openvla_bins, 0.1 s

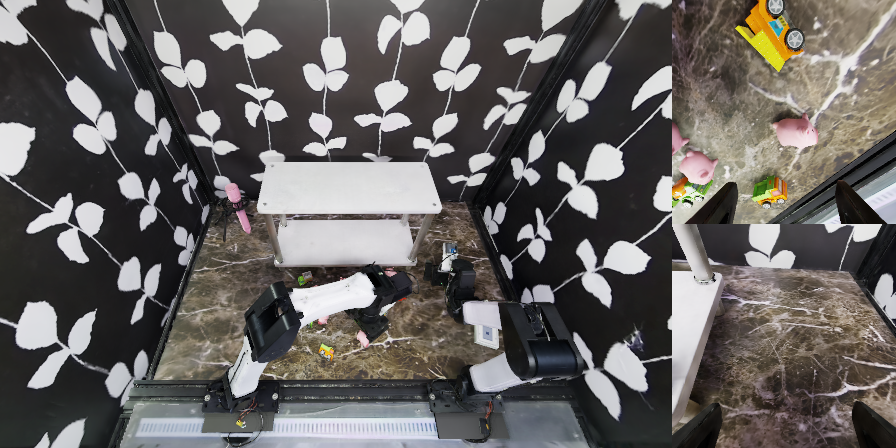R 361 133 959, 9 -40 91, 100 1 -9, 92. L 78 295 807, -6 66 75, 62 61 -49, 68. Camera 906, 1 -63 -78

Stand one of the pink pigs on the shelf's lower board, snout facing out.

128 128 128 128 128 128 255 131 129 132 131 130 127 187
